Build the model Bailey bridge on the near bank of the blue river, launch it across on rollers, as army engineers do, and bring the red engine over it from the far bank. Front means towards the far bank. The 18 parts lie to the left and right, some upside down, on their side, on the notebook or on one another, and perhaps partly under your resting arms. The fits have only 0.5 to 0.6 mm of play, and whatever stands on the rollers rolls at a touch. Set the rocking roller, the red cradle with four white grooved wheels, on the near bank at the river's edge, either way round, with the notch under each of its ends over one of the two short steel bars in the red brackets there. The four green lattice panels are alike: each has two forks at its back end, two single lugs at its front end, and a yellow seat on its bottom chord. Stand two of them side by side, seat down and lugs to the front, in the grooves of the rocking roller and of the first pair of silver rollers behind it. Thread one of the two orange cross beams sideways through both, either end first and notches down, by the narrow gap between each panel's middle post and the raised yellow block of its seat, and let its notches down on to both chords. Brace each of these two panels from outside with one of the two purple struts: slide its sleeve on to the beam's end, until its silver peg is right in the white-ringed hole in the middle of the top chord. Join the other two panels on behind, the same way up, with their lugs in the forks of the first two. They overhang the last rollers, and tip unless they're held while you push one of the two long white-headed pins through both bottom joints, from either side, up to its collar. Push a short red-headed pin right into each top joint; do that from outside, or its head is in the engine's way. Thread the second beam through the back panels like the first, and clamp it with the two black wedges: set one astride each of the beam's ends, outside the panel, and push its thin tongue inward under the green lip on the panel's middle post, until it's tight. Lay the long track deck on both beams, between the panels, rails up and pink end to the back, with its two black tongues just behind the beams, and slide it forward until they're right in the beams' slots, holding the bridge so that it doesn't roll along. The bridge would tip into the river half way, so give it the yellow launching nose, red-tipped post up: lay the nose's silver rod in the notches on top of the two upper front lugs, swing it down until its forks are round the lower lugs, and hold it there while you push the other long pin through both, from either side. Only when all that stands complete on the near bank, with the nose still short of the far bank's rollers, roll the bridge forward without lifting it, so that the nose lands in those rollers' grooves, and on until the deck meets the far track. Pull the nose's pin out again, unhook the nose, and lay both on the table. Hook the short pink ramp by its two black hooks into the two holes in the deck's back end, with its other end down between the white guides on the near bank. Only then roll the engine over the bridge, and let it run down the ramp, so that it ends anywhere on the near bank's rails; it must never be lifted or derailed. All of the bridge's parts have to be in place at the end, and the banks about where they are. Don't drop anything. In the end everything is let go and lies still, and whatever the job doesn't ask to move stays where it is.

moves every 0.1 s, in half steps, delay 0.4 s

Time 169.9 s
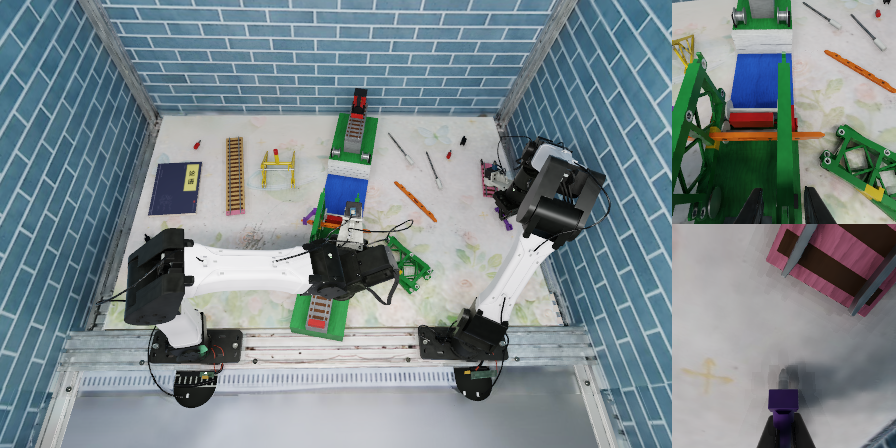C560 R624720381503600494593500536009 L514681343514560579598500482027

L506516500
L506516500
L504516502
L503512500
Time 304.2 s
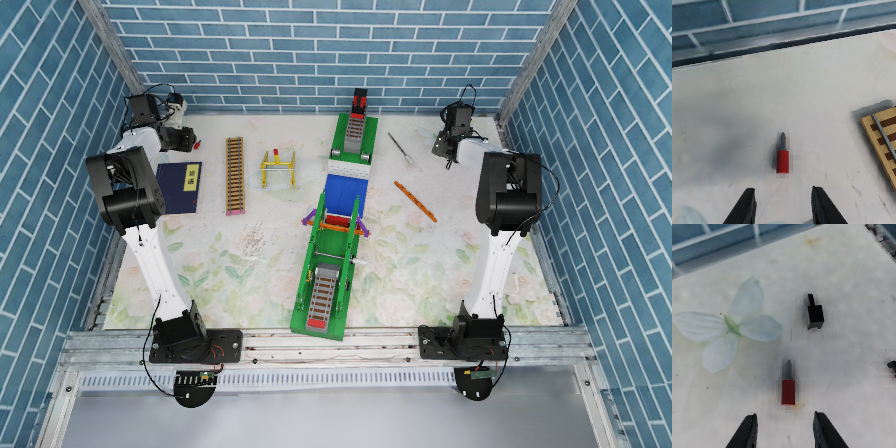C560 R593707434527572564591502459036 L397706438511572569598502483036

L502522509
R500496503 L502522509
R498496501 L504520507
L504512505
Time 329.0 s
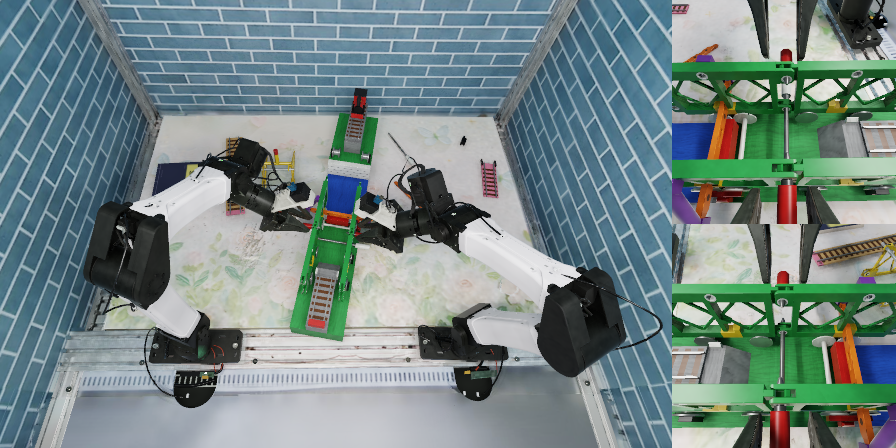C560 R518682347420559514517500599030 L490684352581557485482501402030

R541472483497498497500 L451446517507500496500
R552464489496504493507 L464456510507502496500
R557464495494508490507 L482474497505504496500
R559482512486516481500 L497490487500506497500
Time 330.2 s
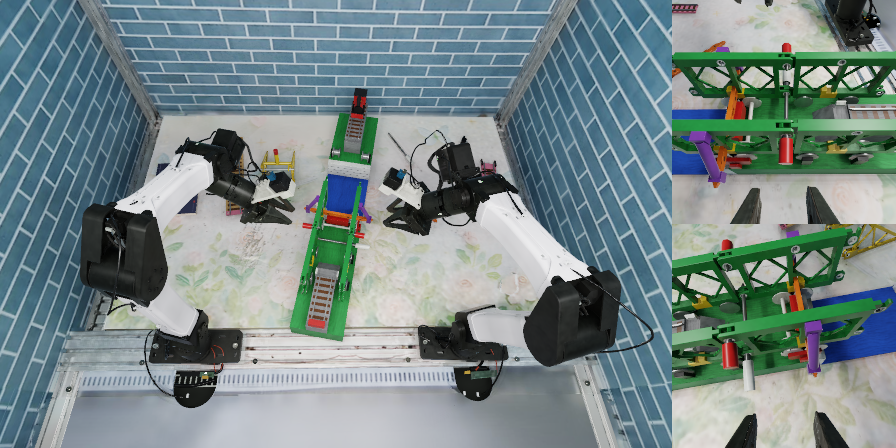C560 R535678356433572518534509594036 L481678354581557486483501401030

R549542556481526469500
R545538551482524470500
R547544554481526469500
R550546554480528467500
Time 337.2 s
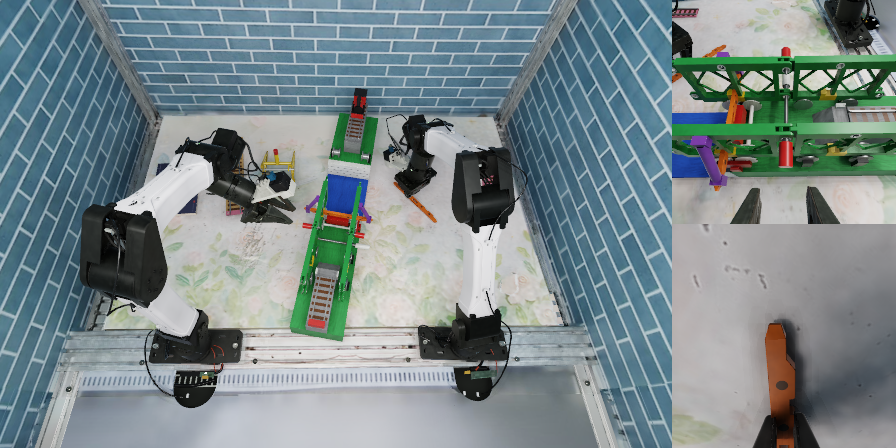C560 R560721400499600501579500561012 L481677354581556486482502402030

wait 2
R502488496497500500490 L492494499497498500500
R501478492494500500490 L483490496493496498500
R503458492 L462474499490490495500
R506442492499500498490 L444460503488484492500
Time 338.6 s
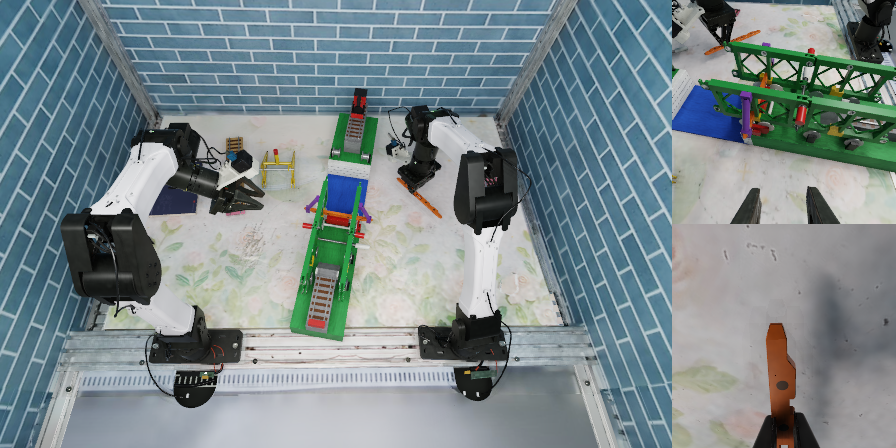C560 R561710398501600499579500561012 L464667358586551500503495400030

R502380487534520497490 L473478521495480483500
R495378488538522498490 L482482519494480484500
R489390488537520500490 L489486518494482484500
R483396483537522502490 L496492511494486487500
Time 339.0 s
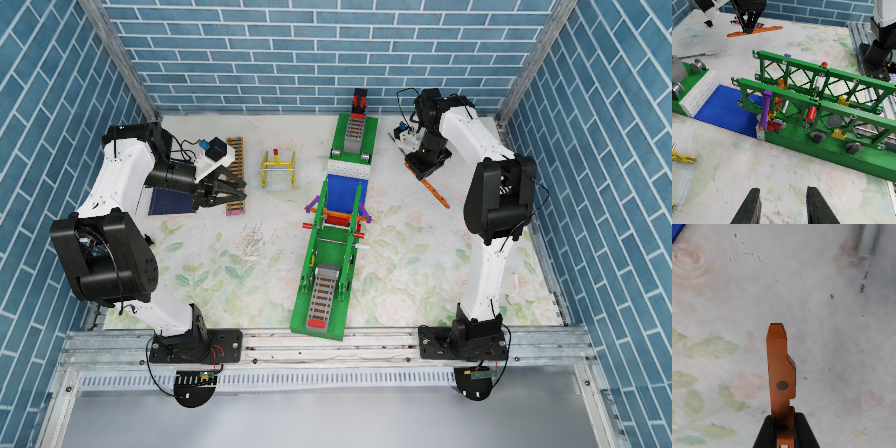C560 R563695398503600509582492557012 L456662360589546509514492401030

R480398480539526505490 L501496502492488488500
R482408479536524505490 L506500498492492491500
R476406481540526510490 L503500497493494492500
R471404485544528514490 L501500502496496493500
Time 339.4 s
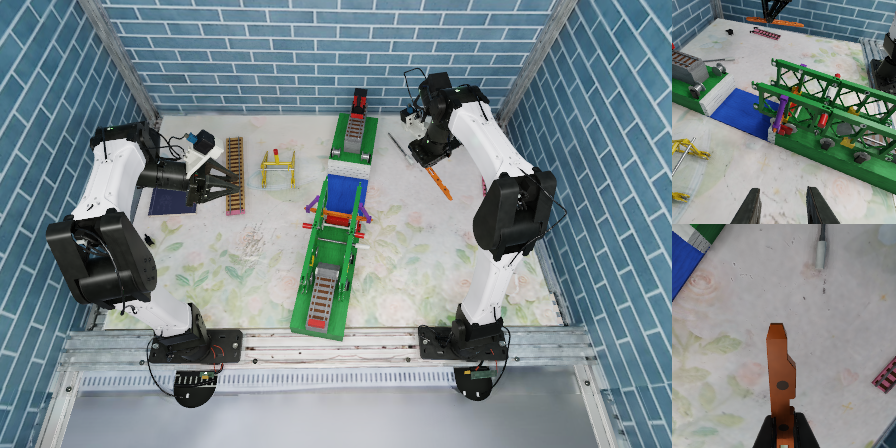C560 R562679396505597524586484548012 L453659363590541516522491403030

R475418490539526514490 L500502500496498493500
R468416491543526518490 L500502500496498493500
R462412490545530521490 L502502499496498493500
R471428494540526518490 L502502499496498495500
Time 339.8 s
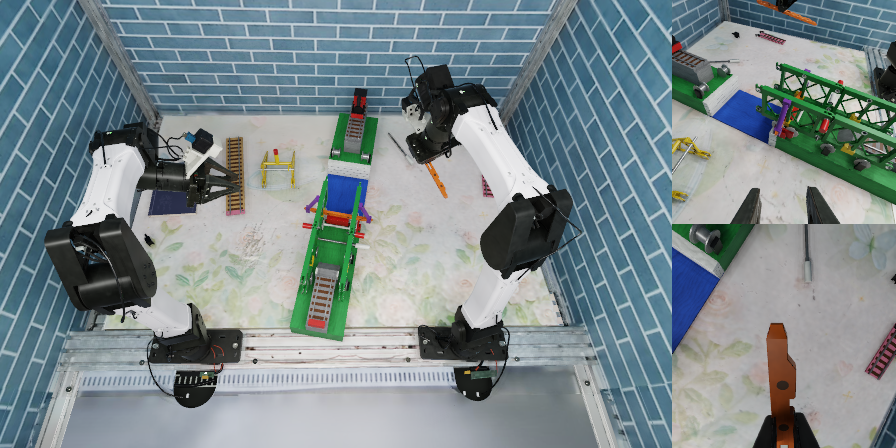C560 R557667392505593537590480538012 L453659363590540519525488404030

R464420492542526524490
R464418492545530530490
R451414487550530536490
R443410486552532542490
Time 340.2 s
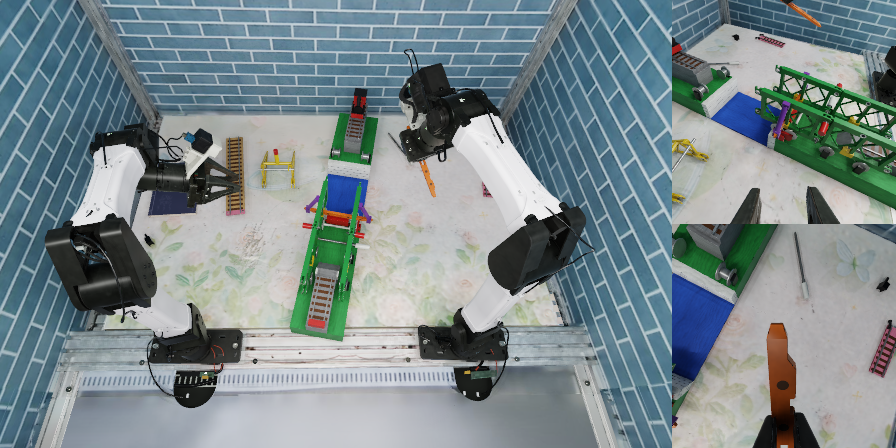C560 R551658388503587549594481528012 L453659363591538519525487404030

R443410489551532546490
R444412493549534550490
R444420493547534554490
R445424492546532556490
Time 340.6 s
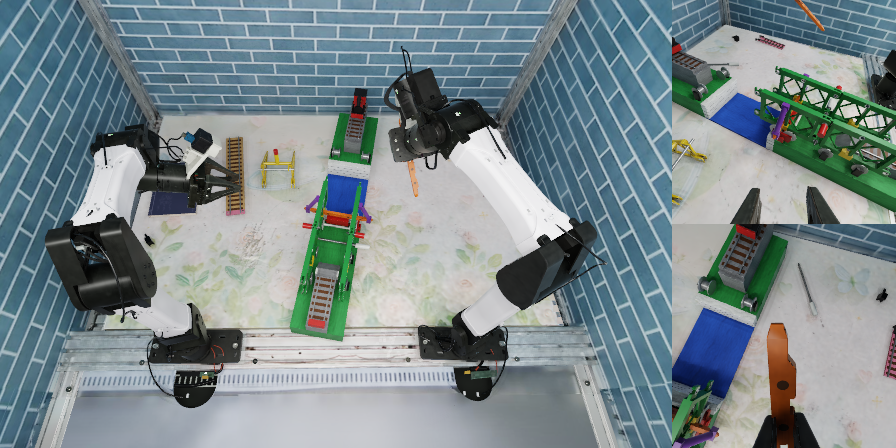C560 R543651385499580561598488518012 L454659363591537519526486404030

R445426492544532560490
R444424493544530562490
R442426492542530567490
R442428492541528568490
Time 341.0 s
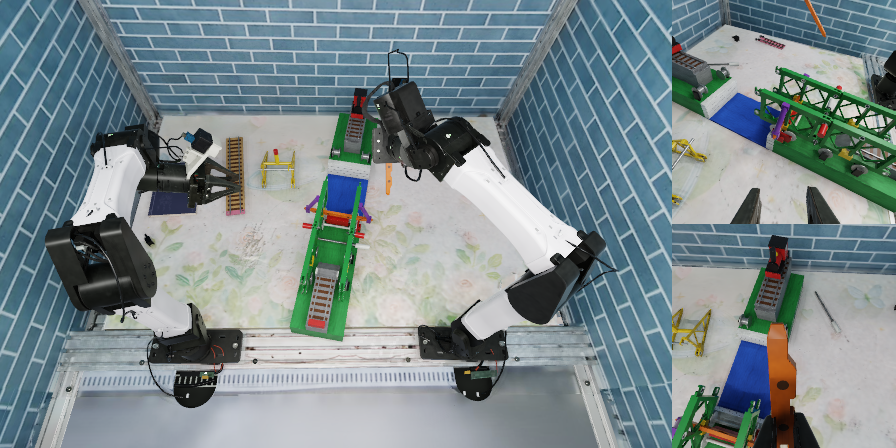C560 R531644381493568573600503507012 L454659363591537519526486404030

R442432492538528571490
R442436492536526572490
R441442493533526575490
R438450493532524576490
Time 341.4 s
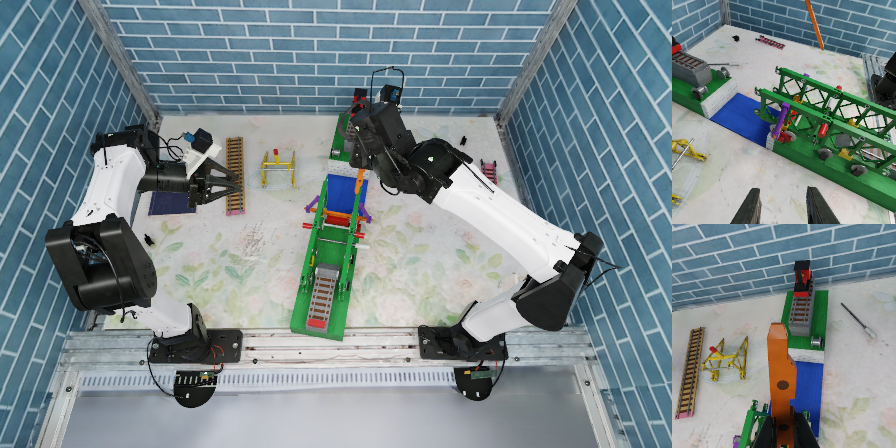C560 R520641378486556582597523501012 L454659363591537519526486404030

R438462496527522577490
R434476497525520574490
R432490498521518572490
R432496498519518574490
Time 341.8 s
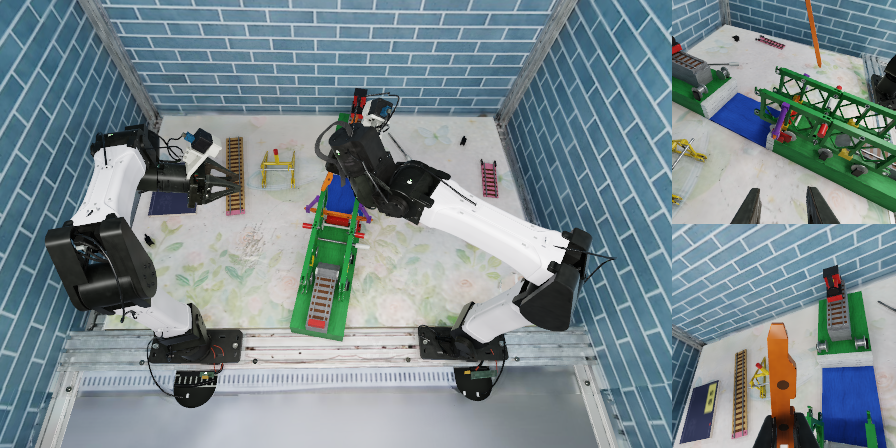C560 R508639375480542589588547498012 L454659363591537519526486404030

R455486500517516562490
R466490501515514556490
R473490500512512550490
R475496498511510546490
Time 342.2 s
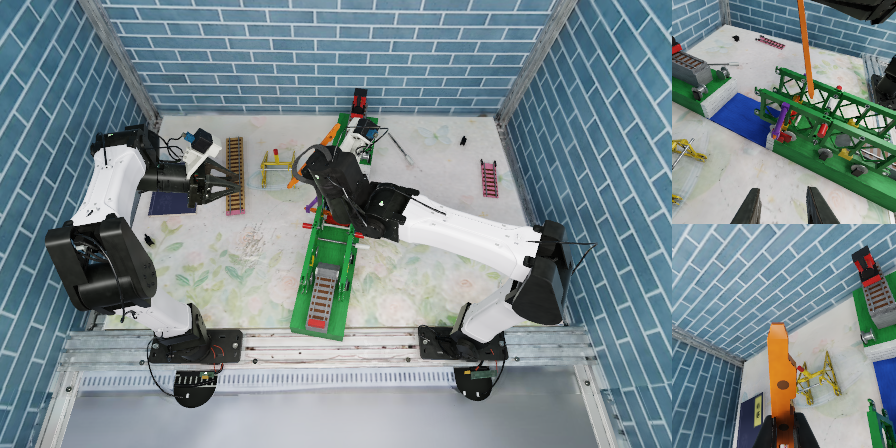C560 R496642373475530592573568498012 L454659363591537519526486404030

R482496497510508536490
R487496498508508530490
R493492498508508527490
R495492497507506526490
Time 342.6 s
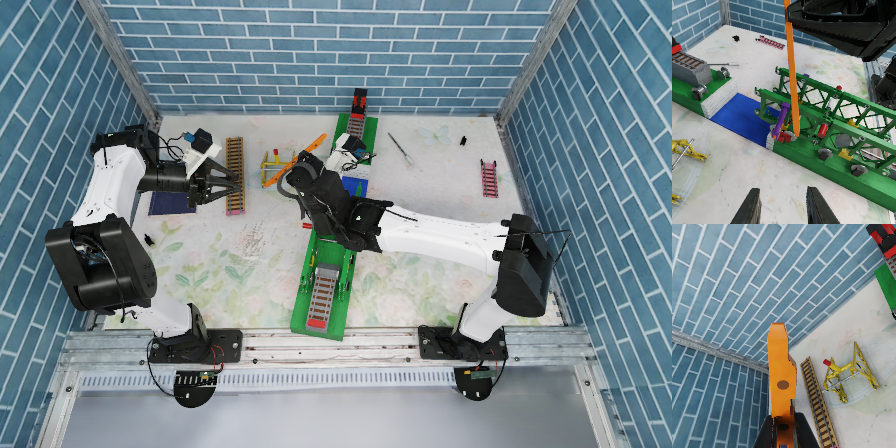C560 R488647373474522594559581498012 L454659363591537519526486404030

R496496495506506522490
R497496497506506519490
R499492496506506519490
R502494496506506516490
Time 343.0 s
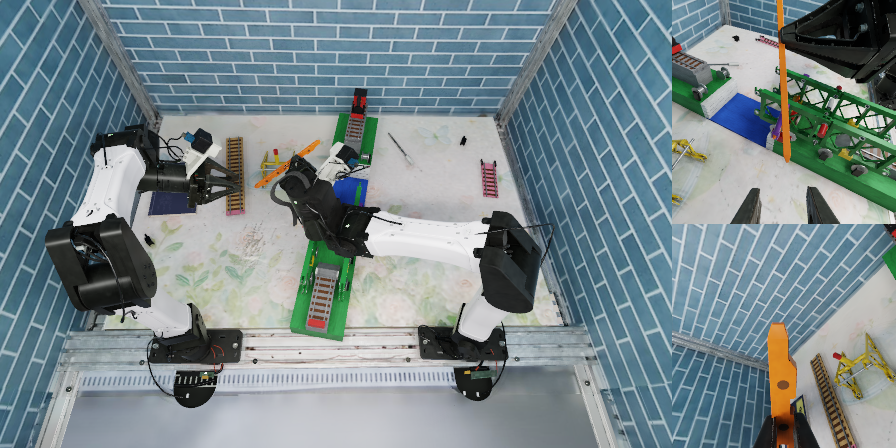C560 R485650373473519595552585498012 L454659363591537519526486404030

R502498496505504514490
R502498496505504514490
R505496496503504513490
R506490495503504513490
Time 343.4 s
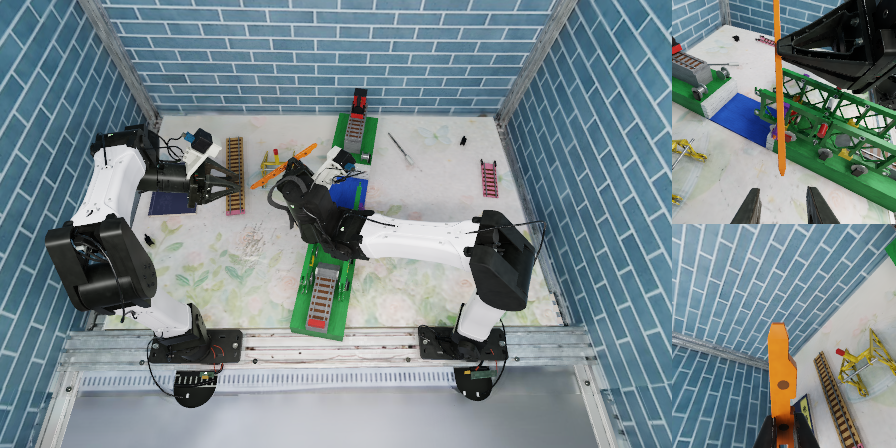C560 R483652373473518595550587498012 L454659363591537519526486404030

R506486495503504513490
R506486495505504512490
R506486495505504512490
R506486495505504512490
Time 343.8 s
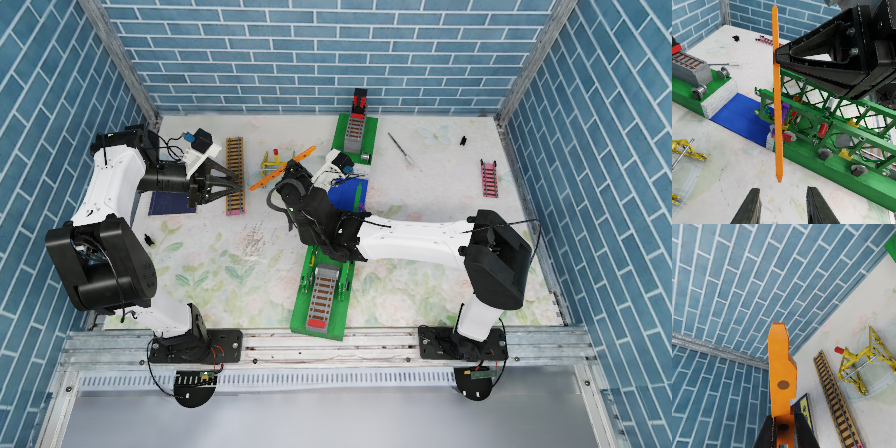C560 R482654373473517595549587498012 L454659363591537519526486404030

R506486498504504510490
R506486500502502506490
R504488499
R503492500
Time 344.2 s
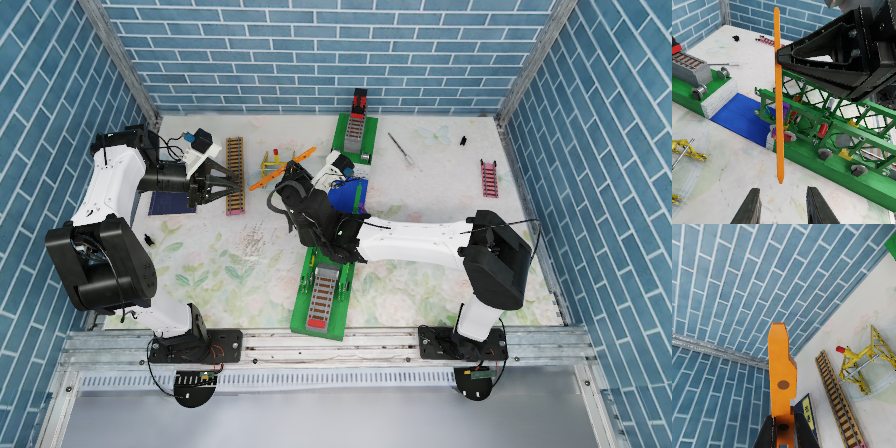C560 R482654373473516595547588498012 L454659363591537519526486404030

R503494500
R503494500
R503494500
R503494500
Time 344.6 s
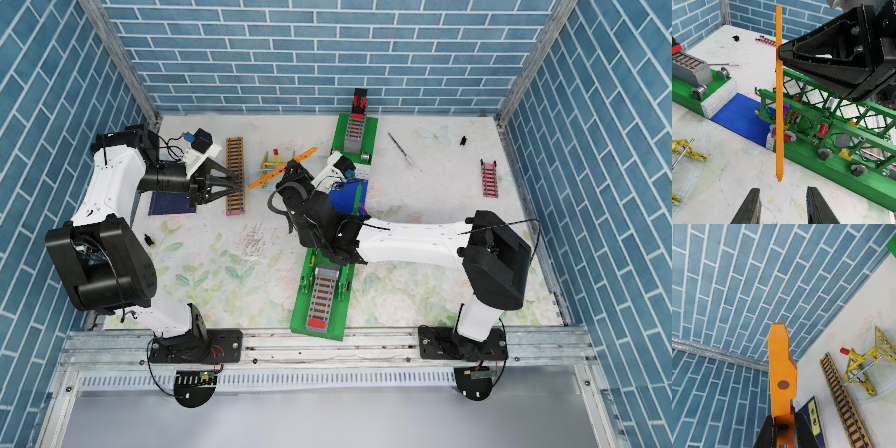C560 R483653373474514596544590499012 L454659363591537519526486404030

R502494499
R502496499
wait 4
L509504508504500505500
L520506517508498509500
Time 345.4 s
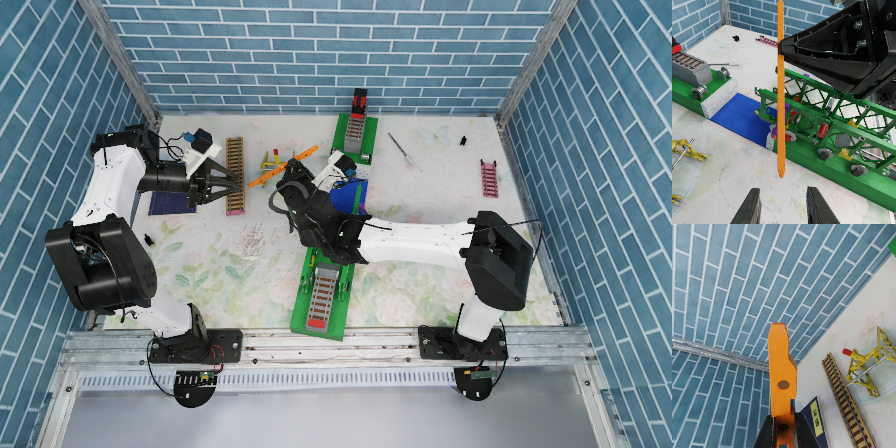C560 R483652373474514596544590499012 L454659363591537519526486404030

L519506515508498509500
L523506514507498508500
L520508514
L518508511
L518506511
L516506512
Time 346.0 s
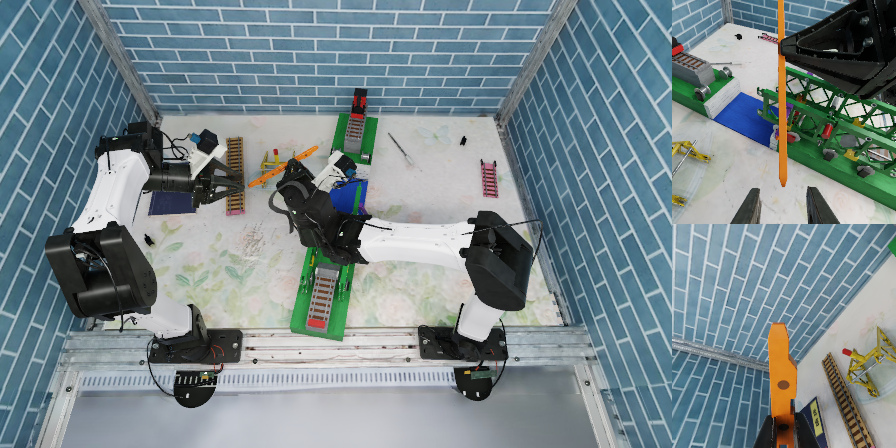C560 R483652372474514596544590499012 L456659364590539521527489404030

L516506510
L519508507500502500500
L520506504
L518506503500502500500
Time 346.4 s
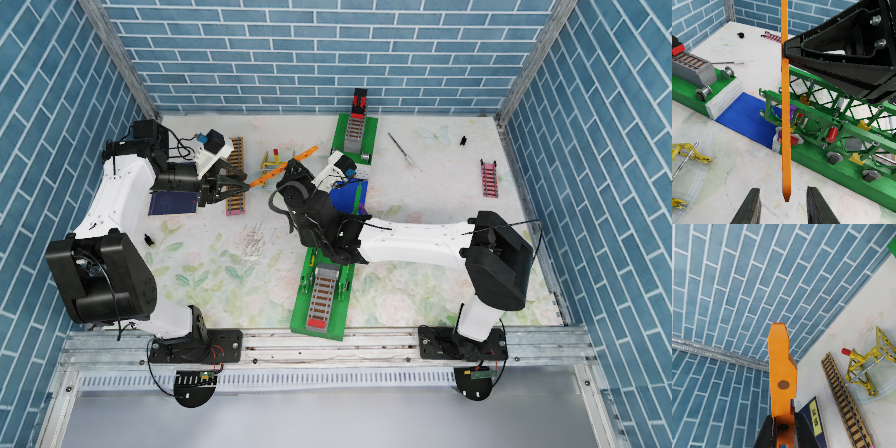C560 R483652372474514595544590499012 L458660365589540522528490405030

L513502502
L508500503
L505500503
L505500503
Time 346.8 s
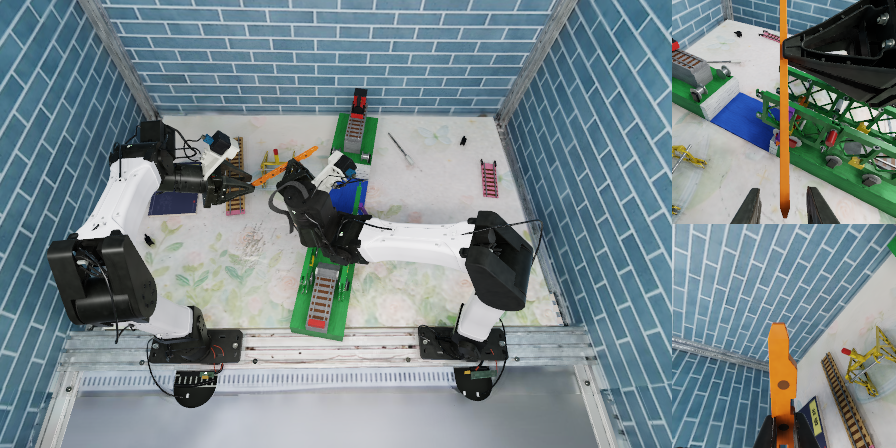C560 R483652372474514595544590499012 L460662365589540521528488405030

L505500503
L507500502
L504500502501502502470
L501500502500500500470
